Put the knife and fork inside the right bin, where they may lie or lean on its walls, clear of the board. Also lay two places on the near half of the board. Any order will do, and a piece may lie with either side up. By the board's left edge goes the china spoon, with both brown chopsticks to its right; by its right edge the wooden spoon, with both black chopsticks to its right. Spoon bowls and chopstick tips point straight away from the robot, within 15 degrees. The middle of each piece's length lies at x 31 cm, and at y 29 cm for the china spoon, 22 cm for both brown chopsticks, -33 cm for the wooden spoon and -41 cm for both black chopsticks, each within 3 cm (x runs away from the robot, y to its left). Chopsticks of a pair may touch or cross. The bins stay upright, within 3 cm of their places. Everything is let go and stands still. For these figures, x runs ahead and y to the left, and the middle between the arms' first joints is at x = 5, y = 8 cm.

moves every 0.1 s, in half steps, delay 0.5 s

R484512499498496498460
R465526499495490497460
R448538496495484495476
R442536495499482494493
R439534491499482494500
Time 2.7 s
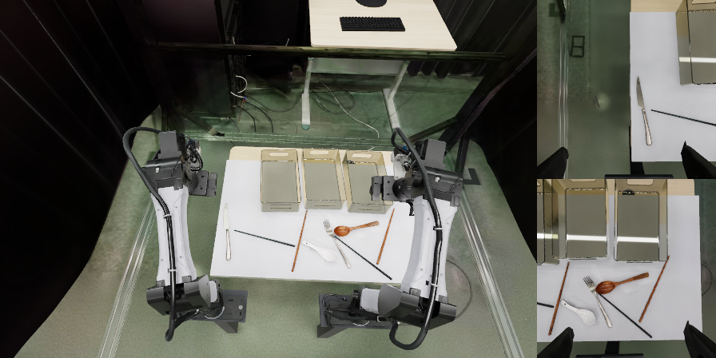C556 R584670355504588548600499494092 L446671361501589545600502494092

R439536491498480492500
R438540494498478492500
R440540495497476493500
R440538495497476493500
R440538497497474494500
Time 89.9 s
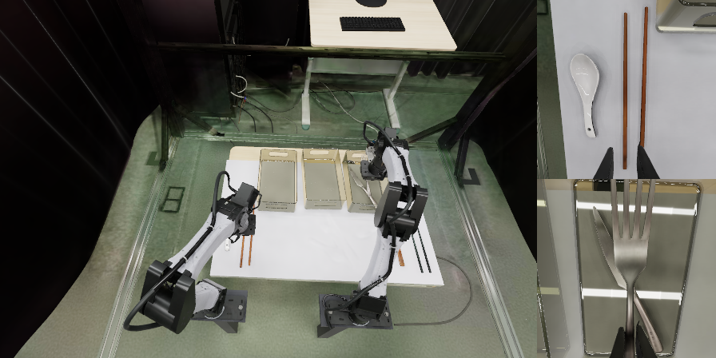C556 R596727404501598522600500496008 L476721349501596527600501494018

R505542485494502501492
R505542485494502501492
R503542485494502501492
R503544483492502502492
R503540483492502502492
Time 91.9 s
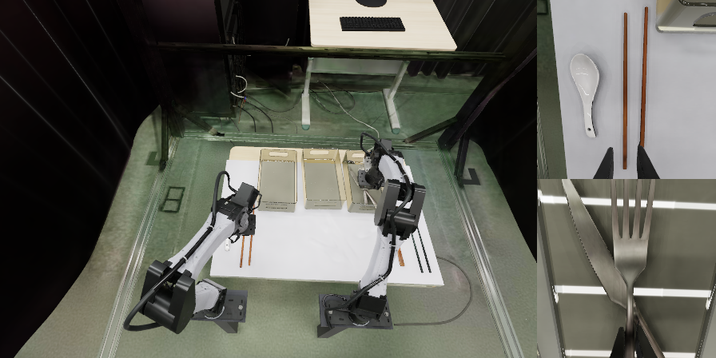C556 R596740402501598519600500494008 L476721349501596527600501494018

hold
hold
R501468506507500497500
R504436511515500495500
R502410510513500495500
R502384508514500497500
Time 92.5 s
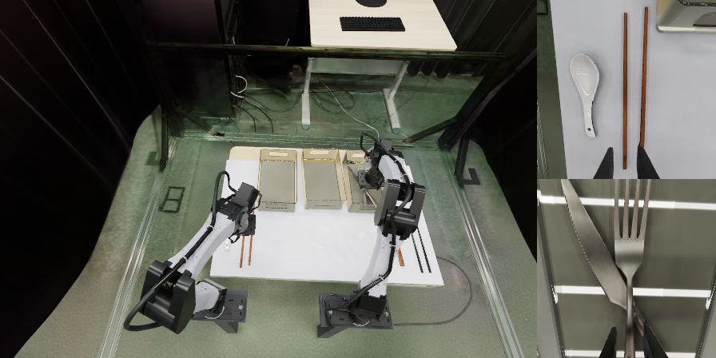C556 R596740402501598519600500494021 L476721349501596527600501494018

R502362508512500498519
R502350512512500498519
R499350506512500498509
R498358502512500498500
R498394502512500498500
R500426508514498497500
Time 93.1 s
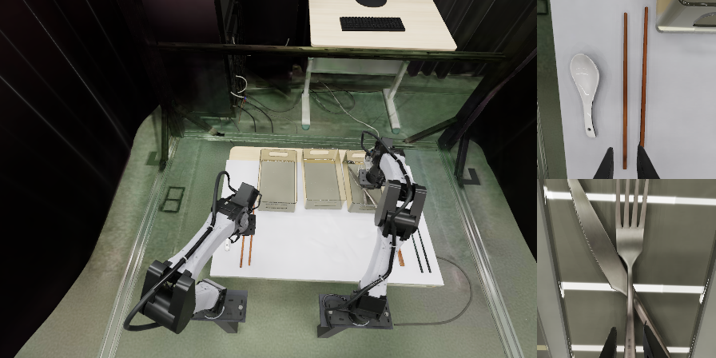C556 R596736400501599515600500494025 L476721349501596527600501494018

R499452506512498498500
R499456504510498498500
R498456502510498498500
R499456504510498498500
R499460504510498498500
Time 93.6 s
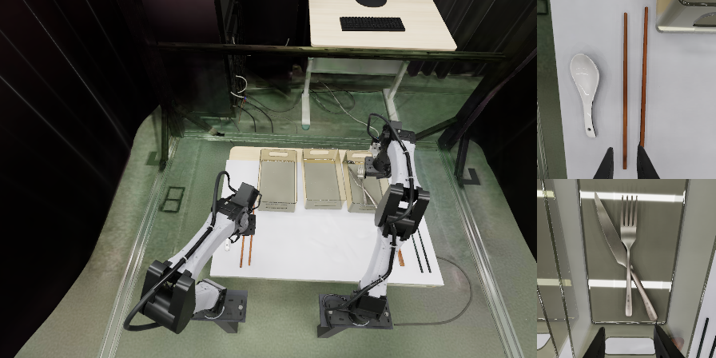C556 R596717399500599515600501494039 L476721349501596527600501494018

R498466502508498498500
R498474500506500499500
R498488500
hold
R498504500
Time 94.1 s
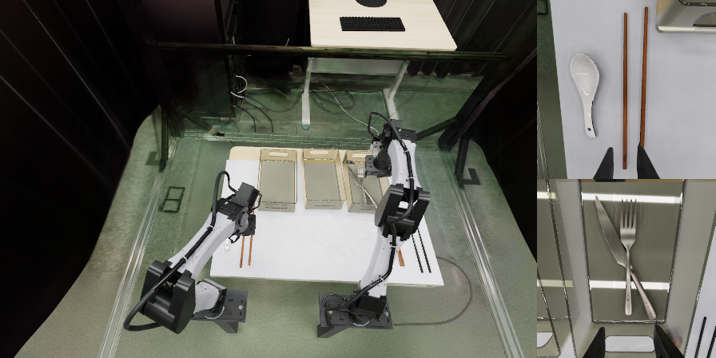C556 R596715400501599516600500494039 L476721349501596527600501494018

R500504500
R498504500
R500504500
R500504500
R500504500
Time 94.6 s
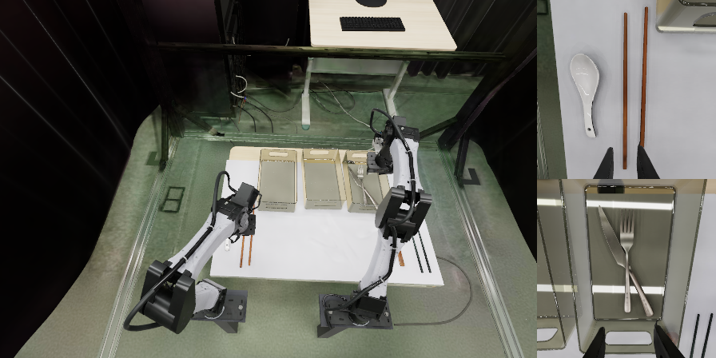C556 R596711400501598519600500494039 L476721349501596527600501494018

R500504500
R500504500
R500504500
R500504500
hold
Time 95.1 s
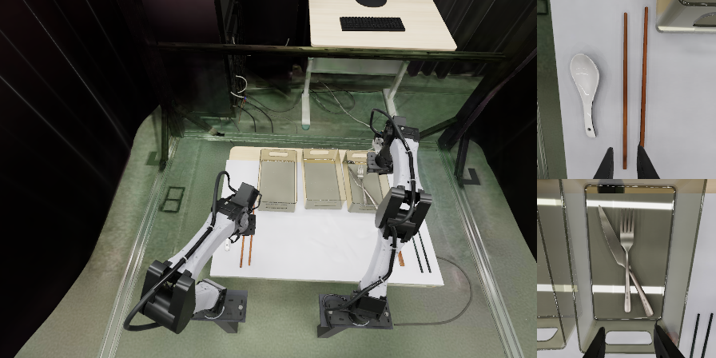C556 R596711400501598519600500494039 L476721349501596527600501494018

R500504500
R500504500
hold
hold
hold
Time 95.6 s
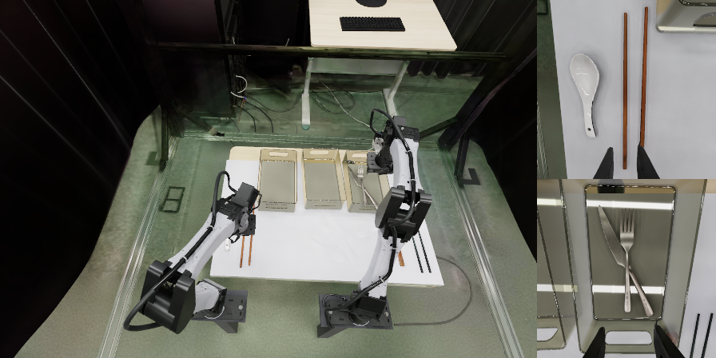C556 R596711400501598519600500494039 L476721349501596527600501494018

done
